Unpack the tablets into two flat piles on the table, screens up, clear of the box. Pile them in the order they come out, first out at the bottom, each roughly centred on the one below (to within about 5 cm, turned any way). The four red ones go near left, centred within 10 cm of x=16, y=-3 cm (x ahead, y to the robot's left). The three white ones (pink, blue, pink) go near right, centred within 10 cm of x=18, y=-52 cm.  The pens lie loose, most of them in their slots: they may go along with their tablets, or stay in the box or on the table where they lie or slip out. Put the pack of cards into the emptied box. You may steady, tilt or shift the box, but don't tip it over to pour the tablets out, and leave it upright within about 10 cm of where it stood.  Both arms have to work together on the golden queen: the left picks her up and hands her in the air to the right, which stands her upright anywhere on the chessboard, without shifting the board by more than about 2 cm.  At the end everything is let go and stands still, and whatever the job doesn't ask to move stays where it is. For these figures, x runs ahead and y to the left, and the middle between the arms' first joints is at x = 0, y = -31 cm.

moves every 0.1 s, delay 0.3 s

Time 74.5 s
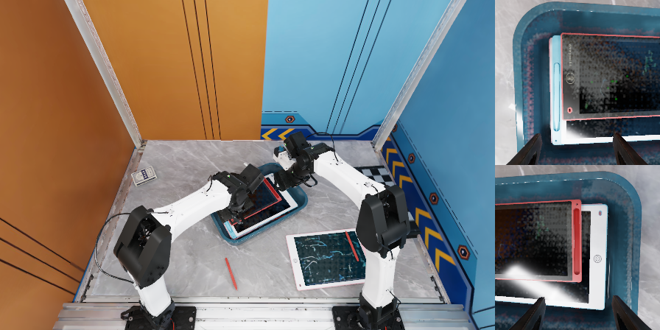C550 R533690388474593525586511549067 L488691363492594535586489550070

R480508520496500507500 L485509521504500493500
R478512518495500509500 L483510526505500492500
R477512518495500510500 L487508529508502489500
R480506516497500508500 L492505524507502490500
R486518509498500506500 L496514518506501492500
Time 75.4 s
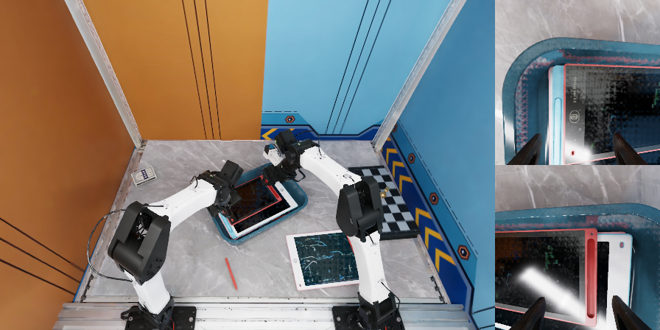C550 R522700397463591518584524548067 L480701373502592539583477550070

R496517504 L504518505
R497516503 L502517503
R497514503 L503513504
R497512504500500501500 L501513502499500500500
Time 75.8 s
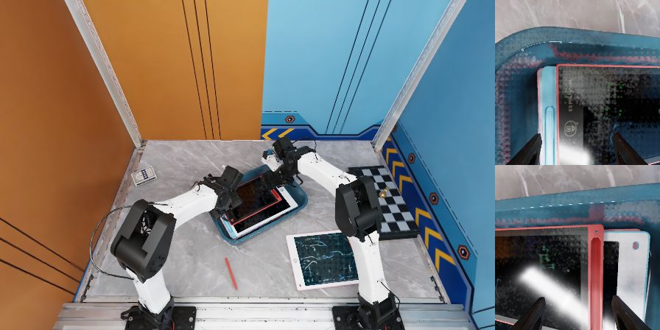C550 R521706396463591517584525548067 L481707374504591541583475549070

R494510500 L503511501
R492510496498500500500 L506511502
R491510494 L507509504498500500500
R491509493497499500500 L509507505500501498500
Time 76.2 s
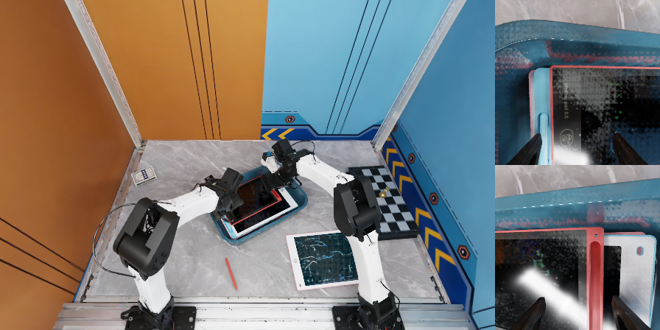C550 R521708397462591518584526548067 L482708376505591542583473549070

R491508492497498501500 L512504506501501496500
R491507491496498502500 L514501508503501494500
R491506491496498503500 L516500509503501494500
R489505490496497503500 L518498511504502493500
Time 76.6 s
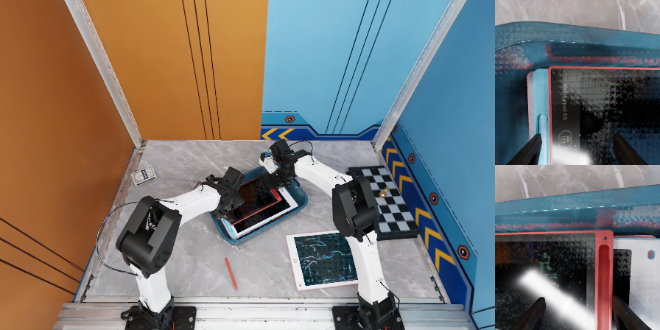C550 R518708397462590518584526548067 L482708376503591541584475549070

R489505490496497503500 L518497511504502493500
R491503493497498502500 L515497510504501494500
R492501495498498502500 L514496510504501494500
R493499496499498502500 L514495510504501494500
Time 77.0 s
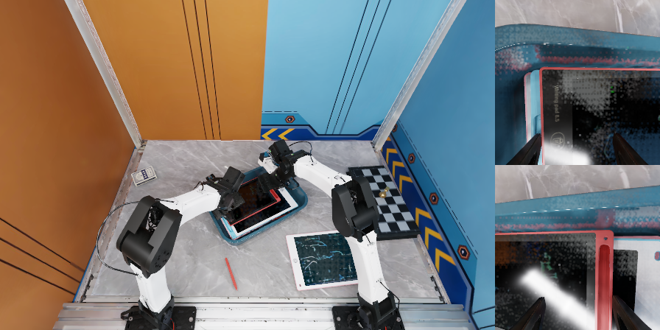C550 R517708396461590518583527548067 L482708377504591542584474549070

R493500496499498502500 L514495510504501494500
R493500496499498502500 L514495510504501494500
R493500496499498502500 L514495510504501494500
R493500496499498502500 L514495510504501494500
R493500496499498502500 L513495510504501494500
R493500496499498502500 L513496509504501495500
R493500496499498502500 L513496509504501495500
R493500496499498502500 L513495509504501495500
R493500496499498502500 L513496509504501495500
R493500496499498502500 L513496509504501495500
R493500496499498502500 L513496509504501495500
R494500496499498502500 L513495509504501495500
R494500496499498502500 L513495509504501495500
R494500496499498502500 L513495509504501495500
R494500497 L512495509504501495500
R494500497 L513495509504501495500
R494500497 L513495509504501495500
R495500496 L513495509504501494500
R495500496 L513495509505501494500
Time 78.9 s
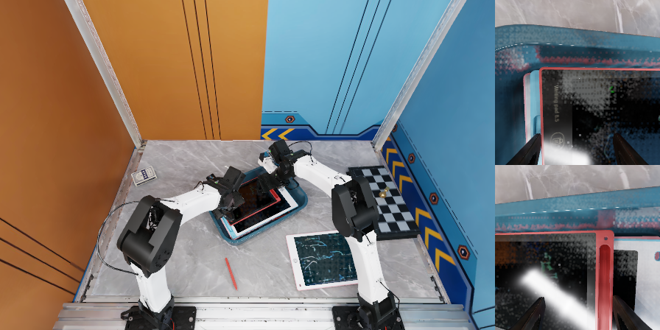C550 R517708396460590518583527548067 L482708377503591542584475549070

R495500496 L513495509505501494500
R496500496 L513495509505501494500
R496500496 L513495509505501494500
R489498491497498505500 L515491510506501492500
R482496486495498507500 L518487512507500489500
R481491485494499510500 L522480514509499486500
R480486485494500512500 L526473515512498482500
R479481484494500514500 L530466517514497479500
R478476482494501516500 L534459519517497476500
R482472480495499515500 L536458516516498478500
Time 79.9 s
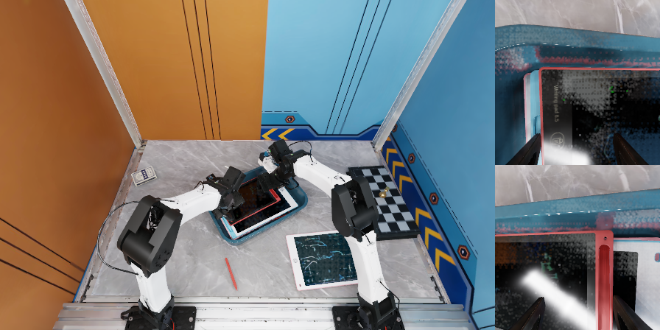C550 R517708396460590518584528547068 L482708377503591542583474550071

R486467478496498513500 L537457514515500480500
R490462476495497511500 L538450513515501481500
R492456473494497510500 L538442513515502482500
R496446478495498508500 L532433513514502484500
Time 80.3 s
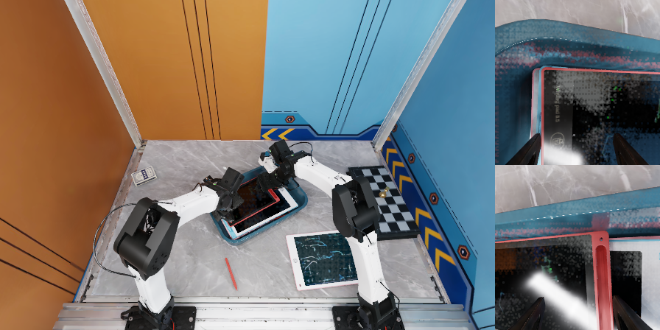C550 R516708396457588518584532544068 L481708375504591542579472554071

R495448482497498508500 L531436518515502484500
R499443488498500506500 L526433519514501486500
R501447491499500505500 L524441518513501487500
R502450493500501505500 L522447517513501488500
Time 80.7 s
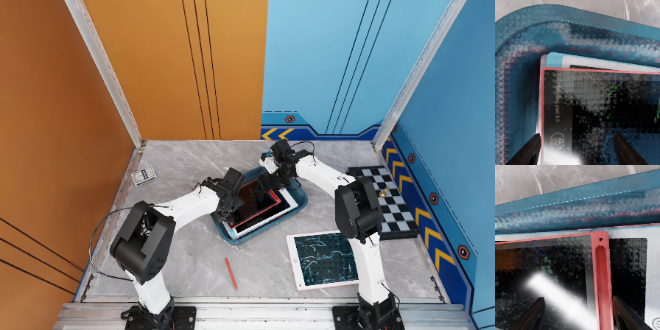C550 R517704393456589515583534544068 L482704372503592540579473555071

R503456494501501504500 L521454516512501488500
R504461494501501504500 L519460515512500489500
R505461496502502504500 L518462515511500490500
R506461498503502503500 L517463515511500490500
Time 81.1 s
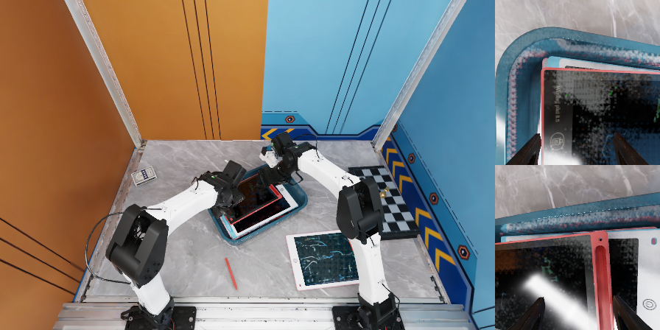C550 R517697393456589514583535543068 L482696372503592540579473555071

R507460499503503503500 L516464514511500491500
R508460500504503503500 L516466514511500491500
R508464500504503503500 L516468514511500491500
R508467500504503503500 L516469514511500491500
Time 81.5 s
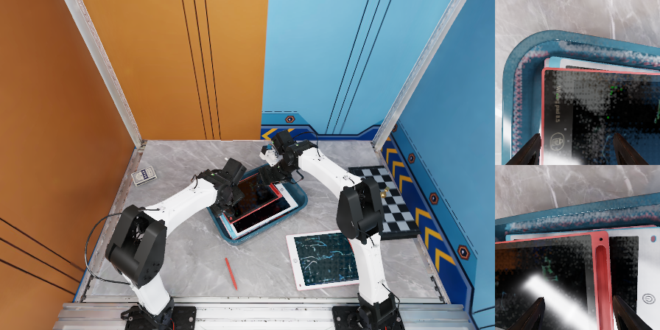C550 R517695393456589513583535543068 L482694372503592539579474556071

R508467500504503503500 L516470515511500491500
R508467501504503503500 L516470515512500490500
R508467501504503503500 L516471515512500490500
R508467501504503502500 L516472515511500491500
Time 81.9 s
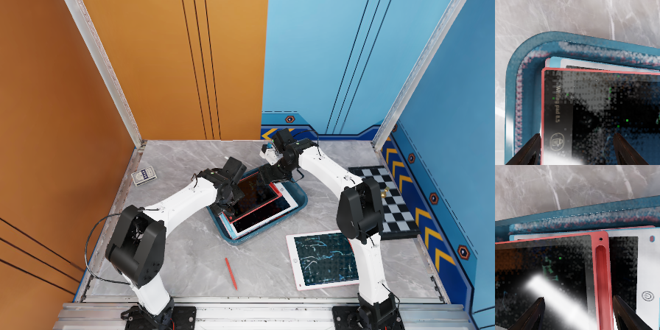C550 R517694393456589513583535543068 L482693372502592538579475556071

R507469501504502502500 L515477514510500492500
R504476500504501502500 L513485513508500494500
R500488498 L510494510505501495500
R497498496 L508498508504501497500
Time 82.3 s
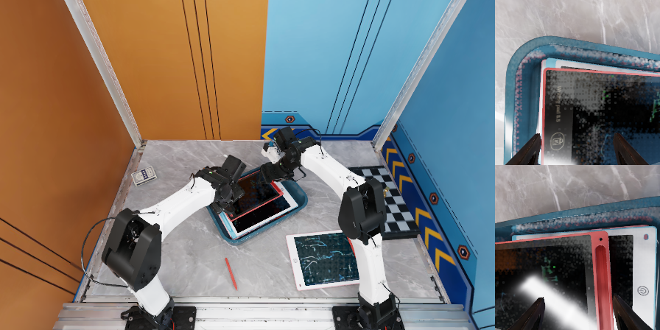C550 R518690393455588515584535542068 L483688372505590543578470555071

R497503496 L507498508504501497500
R497503496 L507498508503501497500
R497503496 L507498508503501497500
R497503496 L507498508503501497500
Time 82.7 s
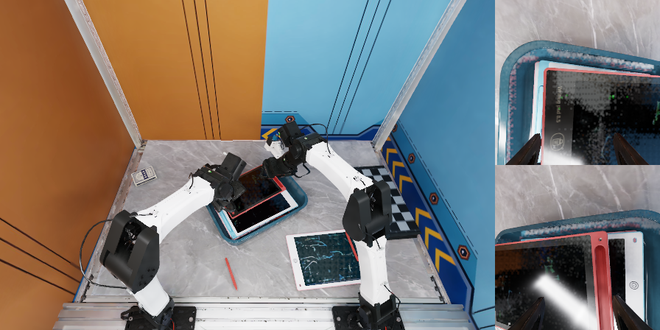C550 R519685394454587518583535542068 L484686373507589545577467554071

R497503496 L507498508503501497500
R497503496 L507498508503501497500
R497503496 L507498508503501497500
R497503496 L507498508503501497500
R497503496 L507498508503501497500
R492499493499503500500 L499497499502504498500
R487495489500507500500 L491496491501507499500
R476492481501509500500 L480496481500509499500
R465491473503510501500 L470501473499511499500
R467494477503509501500 L473508475497511500500
R467498478503509501500 L475514473495512500500
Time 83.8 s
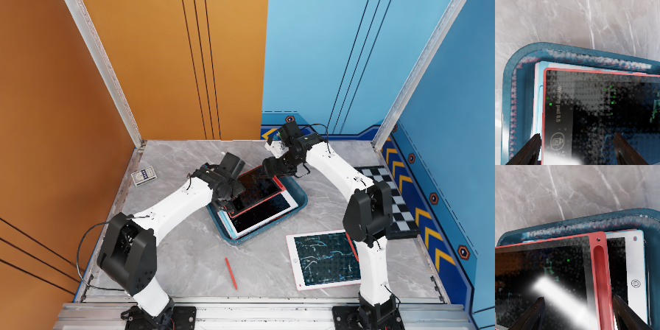C550 R518683393454587519585537538068 L483684372508588547578465552071

R467500481504510502500 L478518471494513499500
R467501481504510502500 L478521468493514499500
R464498480506510503500 L477520465493514498500
R462494483507510504500 L477519464493515498500
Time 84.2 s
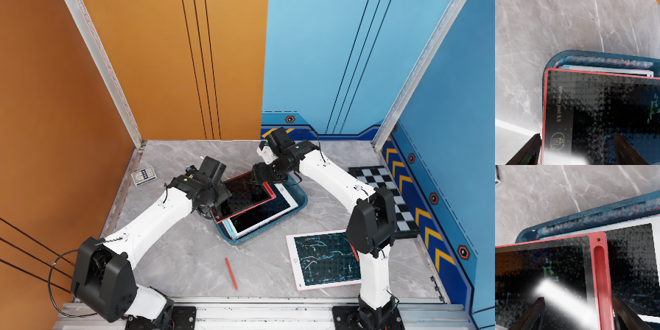C550 R509681383455586522587537533068 L472681366510587548581465547071

R464493486508509505500 L481520464492515497500
R462491487508509505500 L481522461490515497500
R461491488509510506500 L483524458489516496500
R466489495510509506500 L489525461488514496500
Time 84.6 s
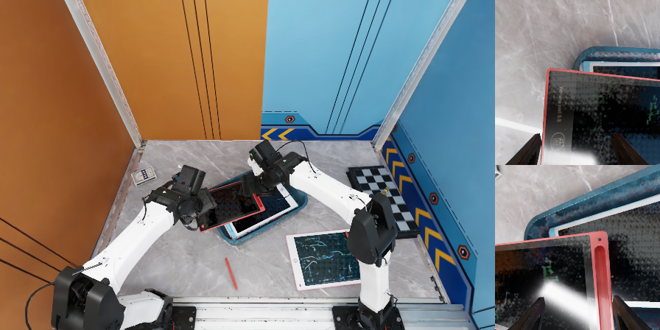C550 R500682372457587523589537526068 L462681358512587547584465542071

R464488495510510507500 L490526457487515495500
R463486496511510508500 L491527453486516493500
R459485494511511509500 L490528449484516492500
R457484495512511510500 L491529445483516491500
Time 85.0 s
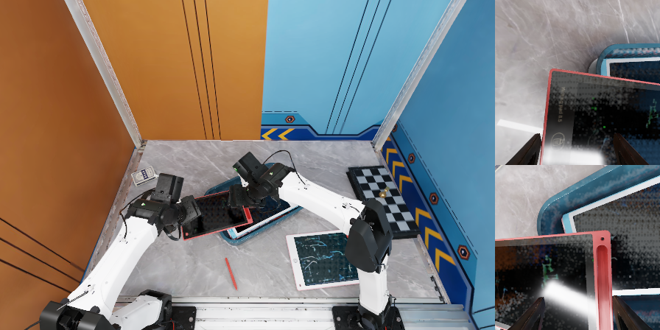C550 R492683363459588523591536522068 L452681352513587547586466537071

R458484501512512510500 L496529445482516490500
R459483506513512510500 L500530443481516488500
R460483511513513510500 L505530442481516487500
R461488514513513509500 L509530441480515485500
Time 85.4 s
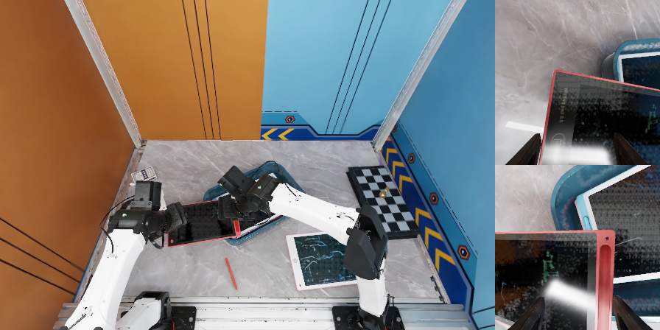C550 R484683351460589523591537518068 L443681346515587548588467533071

R462494515512513508500 L513530440479515484500
R463497515512514508500 L517528440479515482500
R464497516513514508500 L520526441480514480500
R465495517513514508500 L523524441480513478500
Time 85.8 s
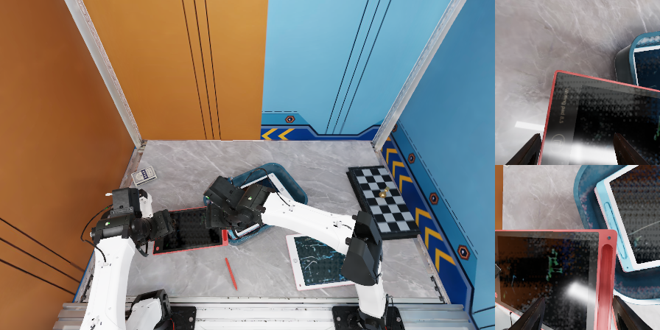C550 R476679343458587525591540514068 L434682340516587546590469529071

R465495518513514508500 L526522443481513477500
R466494519513514508500 L529521444481512476500
R466496520513515508500 L531518445482512475500
R466497520513515508500 L533516446483511473500
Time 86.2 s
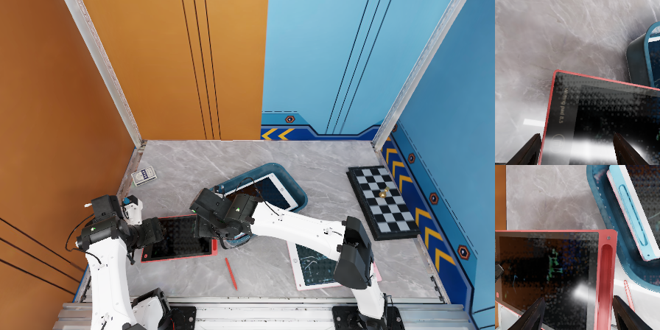C550 R469680337458587526591541510068 L428683335517588544592470525071

R463499520514515508500 L533516449484511473500
R462502520514515509500 L534516452486510473500
R461513521514515510500 L536525455487509472500
R461522522514514511500 L538534457488507471500
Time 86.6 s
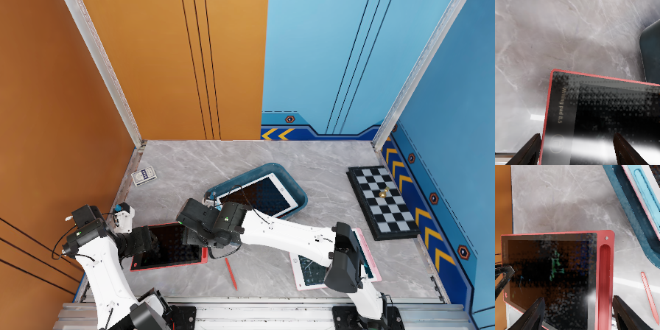C550 R461679330458586528590542506068 L421686328518590540593472522071

R466530527514513510500 L545544461487505470500
R469534533514511511500 L550548465488503470500
R474536538514511510500 L555546468489503471500
R474535539515510511500 L556544469488501471500
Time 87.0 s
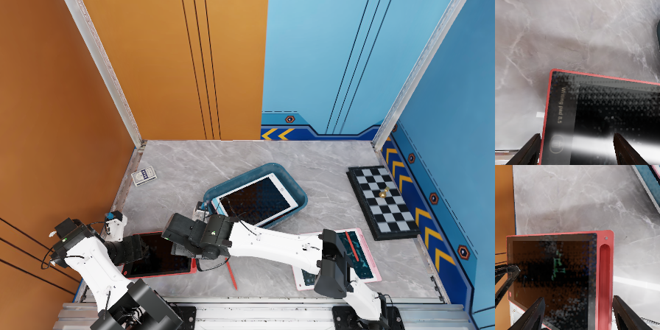C550 R456683325458586529590543503068 L415692324519591538594473519071

R477534539515510510500 L556541469488501471500
R480534539515510509500 L557540468488501471500
R481523539515510509500 L558530468488501471500
R490525539515510505500 L554525467488500474500
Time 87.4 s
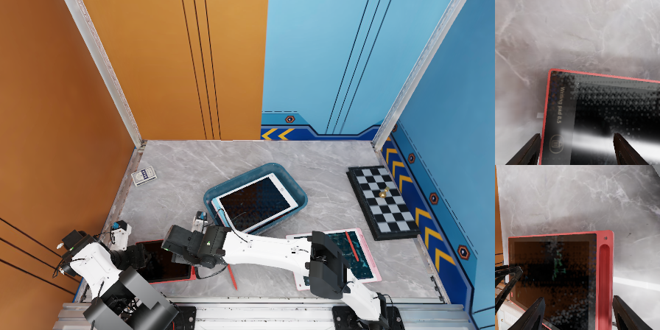C550 R454696325459586530591542502068 L414706324520591537595472517071

R500527540515511500500 L549523467488500477500
R506529540514511497500 L549523466487500477500
R518530539514511494500 L539520467487500478500
R526528539514510492500 L530515469488500481500
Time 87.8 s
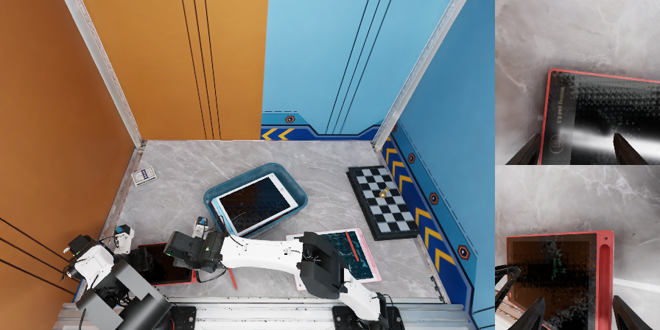C550 R454702325460587530591542502068 L413711324519591537595473517071

R532525539514510491500 L524512471489501483500
R526504532511508493500 L517496478493501487500
R519483525510506496500 L513482485496502490500
R514477527511506498500 L520486483495501488500
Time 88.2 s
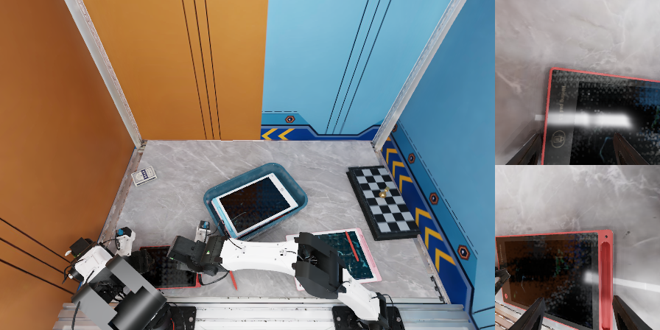C550 R457711324464589529593538501068 L413714323521591537594471517071

R513480530512507498500 L530497477492501485500
R512489534513508497500 L539510470488500481500
R513496537514509496500 L540514468487500480500
R513498538514509496500 L539514469487500481500
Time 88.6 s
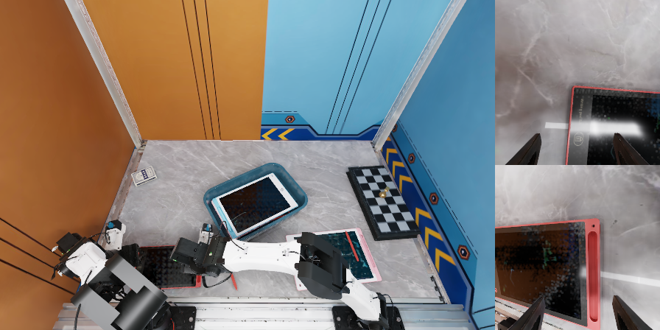C550 R459709321464590525593537502068 L406707328515589543596477514071

R512497539515509496500 L538514469488500482500
R512497538515509496500 L537513471488500482500
R511497535514508497500 L534511475489500484500
R510498530513507497500 L527506481491501487500
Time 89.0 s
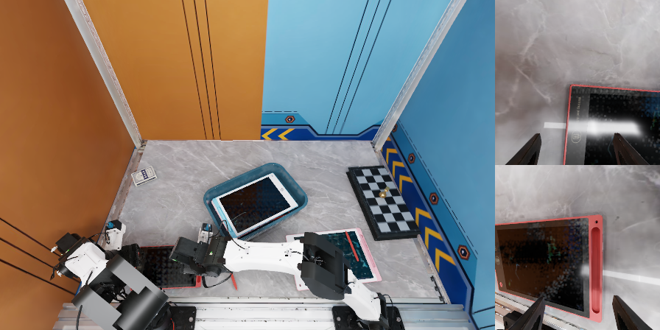C550 R459707321463590524593537502068 L408707326517589542596475514071

R507498522511505497500 L521503486493501490500
R505499514509504498500 L516501489494500492500
R504499510507503498500 L512501491496500494500
R503500507505502499500 L508501494497500496500
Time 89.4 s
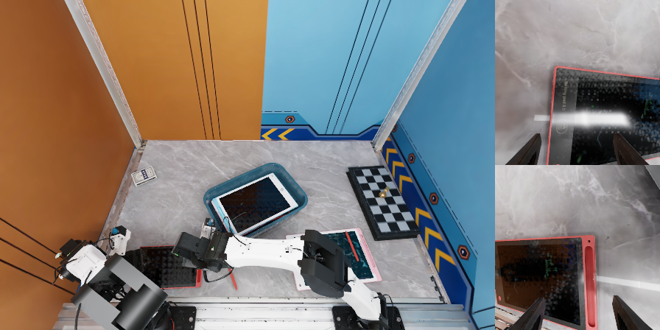C550 R460707327466589531593536500068 L413710322525589537593468515071

R502501504503501499500 L504501496
R502502501 L501500498
R502503499
R502503498
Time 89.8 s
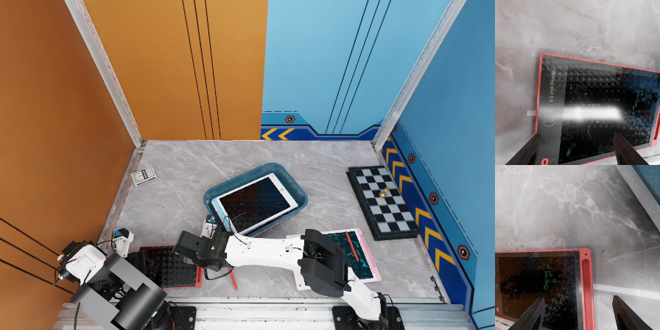C550 R461706330467587537594535500068 L416710320530589534591463516071

R501502498 L498500501
R500501498 L498500501
L498500501
L498500501
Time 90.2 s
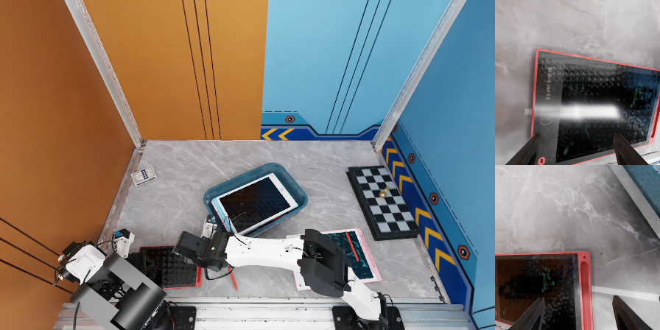C550 R462707331468587538594535500068 L417710320531589533591462516071

L498500501
L498500501
L498500501
L498499501
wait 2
R499494499 L499493501
R500488499 L499487501
R502465500 L500466502
R504442502 L502447502
R516431514501496500500 L517440508500497501500
R533433526501494498500 L535444511498495500500
R545458532501492495500 L549466513496493498500
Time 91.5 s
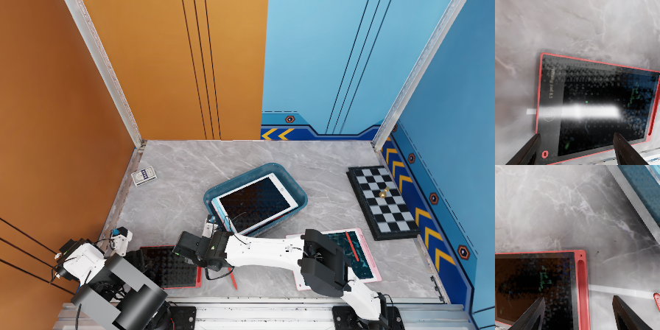C550 R462703330469588537594533500068 L414703321528590535592465516071

R547481536500492493500 L547483513495489497500
R544501530499490492500 L540495514495486497500
R529508517499491493500 L523499511496485498500
R525505515499490495500 L520503514497484500500
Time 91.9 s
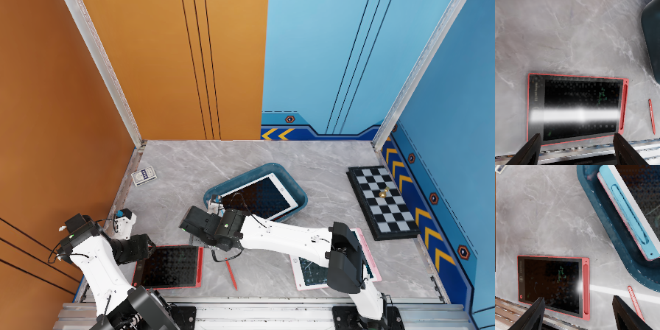C550 R469685338466586538594535505068 L424689326524590536595470512071

R523498519501490498500 L521504517498484502500
R529494526501490499500 L529504522499487503500
R523492524502493500500 L518502519500486503500
R522492524502492500500 L516502521501484503500
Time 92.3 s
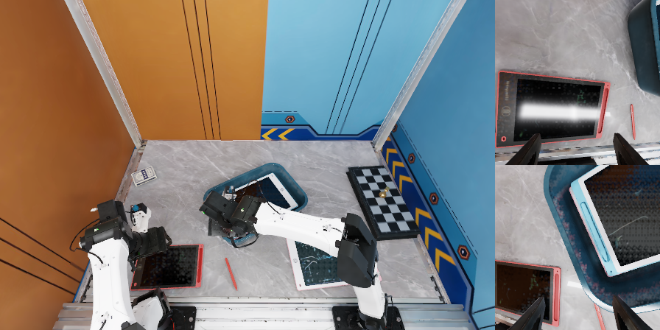C550 R481689344471590534596526511068 L435688330523591533593470518071

R523495523501491499500 L518502523501484504500
R529498525501490498500 L527502527502486504500
R523496522501492499500 L519499524503487503500
R524496522501492499500 L518495527505486504500
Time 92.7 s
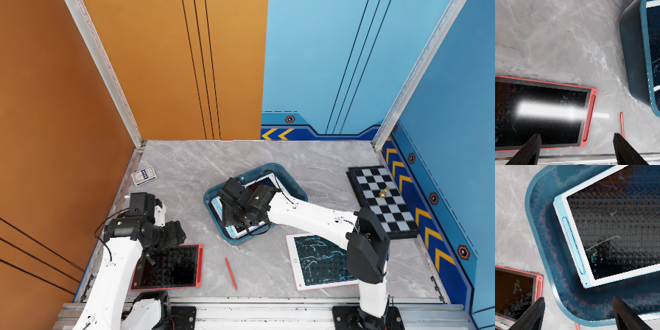C550 R490689352472590533596524517068 L444689334519593531593473523071

R524495522501490499500 L521491530507486504500
R529497524501489499500 L530491533507488504500
R523496520501492499500 L521492528506489503500
R524496521501492499500 L521492528506488503500
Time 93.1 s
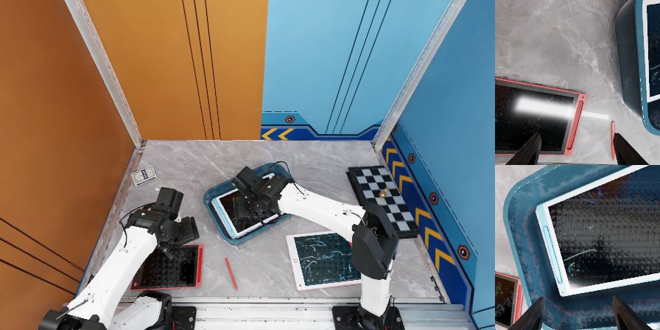C550 R499689360473591531595521523068 L453692338513595529593478529071

R524496521501490499500 L524492528506488503500
R529497525501489498500 L531493530506489504500
R525497520501492498500 L524493525506490502500
R526498520501492498500 L522493525506489503500
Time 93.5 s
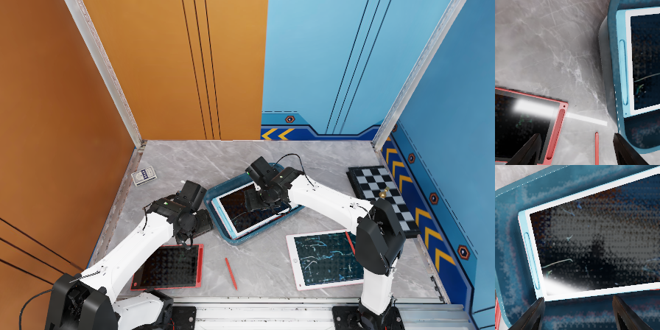C550 R508690368473592529593518531068 L463692345507595530592482535071

R525498520500490498500 L525493525505489503500
R528499522500490498500 L530494527505490504500
R524499520499492498500 L524496520504492503500
R519500519499492498500 L518496517504492503500
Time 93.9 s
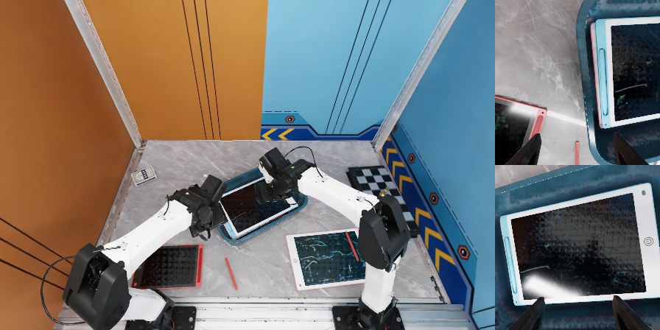C550 R517690375474592529592515536068 L471692351503595531591484539071

R514502515499492498500 L514495515504492503500
R511506513498493498500 L515495515503493503500
R511509511497494498500 L513496512503494503500
R511508511497495499500 L509497509502495504500
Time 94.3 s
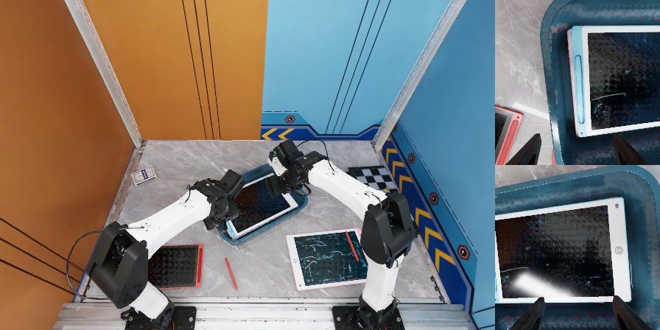C550 R526688382474592530590512542068 L481692358499595533589486544071

R508507510497496499500 L507497507502496504500
R506506508497497500500 L505497507502496503500
R505505508497497500500 L505497506502496503500
R506506508497497500500 L505497506502496503500
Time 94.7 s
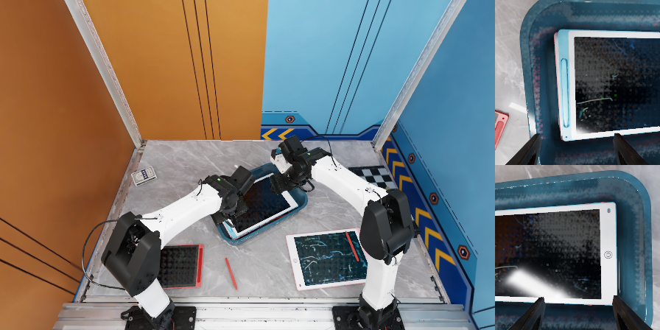C550 R530689384475592529588510546068 L485692360497594533588486546071

R506506509497498500500 L506497506502497503500
R504507507497498500500 L504498505502497503500
R501507504497499500500 L501498504502498503500
R499507502497499501500 L499497502502498503500
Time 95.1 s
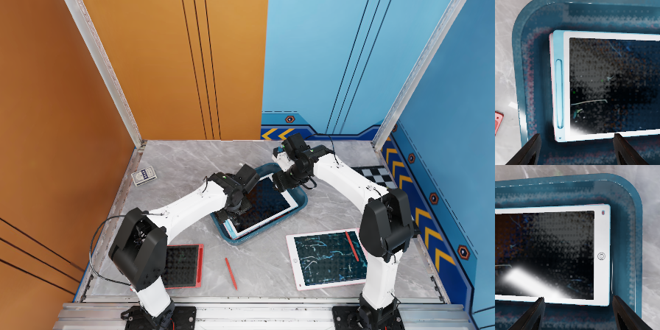C550 R532689386475593528587509548068 L487692362496594533587487548071

R499506502 L499497502503498503500
R499506503 L499497502503498502500
R499506502 L500497502503498502500
R499505502 L500497502502499502500
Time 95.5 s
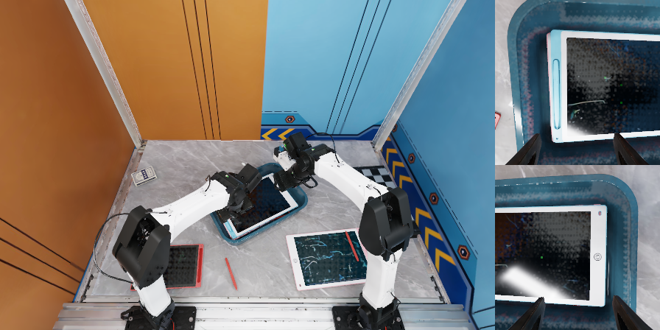C550 R533689387475593528587509549068 L488692362495595532587488549071

R500503501 L500497502
L499499502
hold
L499502499
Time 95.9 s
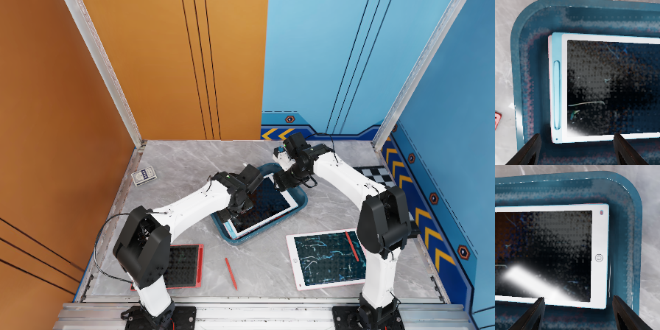C550 R533690387474593526587510549068 L488691363493594534586488549071

hold
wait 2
R496510511505505500517 L494509509499496501513
R493519521510510500517 L489518519497493503513
R494519520510510500510 L491516518498493503508
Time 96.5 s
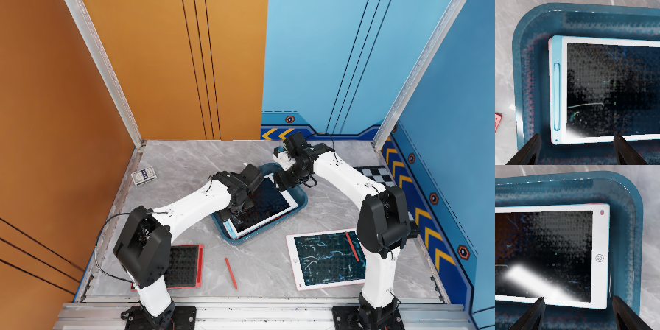C550 R533690388474593525586511549068 L488691363492593535586489550071

R494526518509510499510 L490517521499492502511
R491525517510509499510 L492513519501493501511
R491524516511509499506 L494513521502494500506
R493518512508507499500 L495509517502495500500
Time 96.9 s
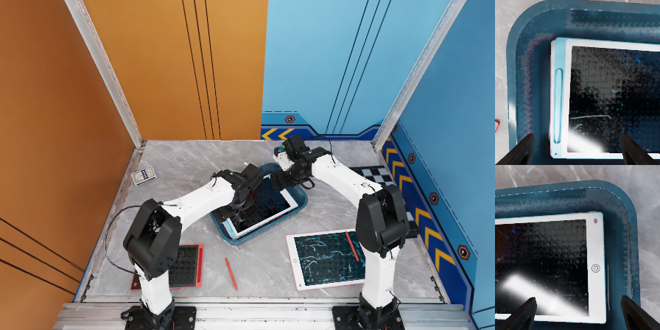C550 R532694392475592532589509544086 L486697366487594530584494554086

R495515509506505499500 L498509513502497499500
R496512507506504499500 L500508511503498498500
R496515503504503498500 L501509510503498498500
R497517500503503497500 L500511508
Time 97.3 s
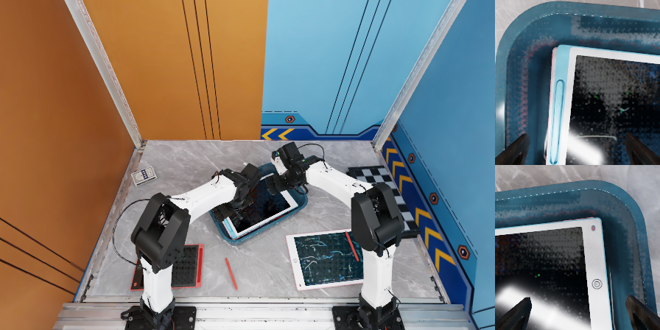C550 R530701395478589539592505540094 L484702369484595528582497558093

R497516500502502497500 L498513505
R498515499502502498500 L497514503
R498514499502502498500 L496514503
R498515498502502498500 L497513503
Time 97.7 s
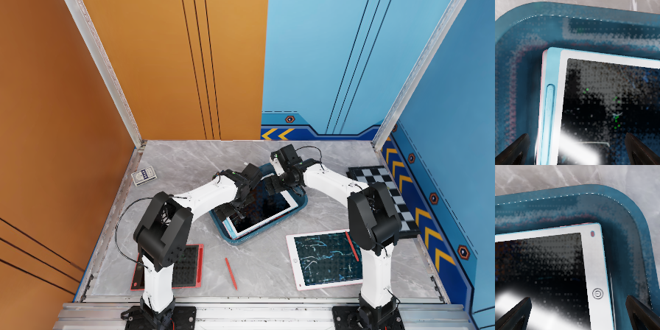C550 R529703396479589541592504539094 L485703372485594531581494558093

R498512498502502498500 L496510502
R498510498502502498500 L495508501
R499507499502502498500 L495506500
R499506499502502499500 L495505500
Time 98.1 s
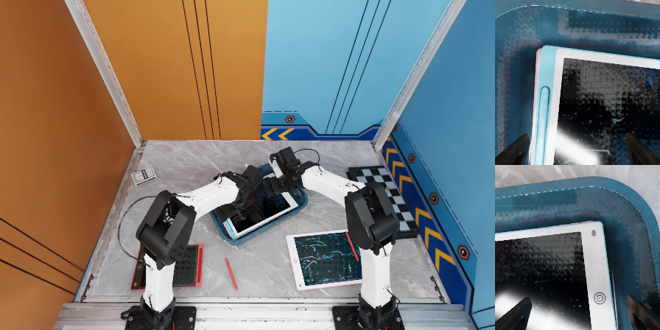C550 R529706396480588542592503539094 L486706372485594531581494558093

R500507498 L495505500
R499507497 L495505500
R499505498 L495504500
L496503501
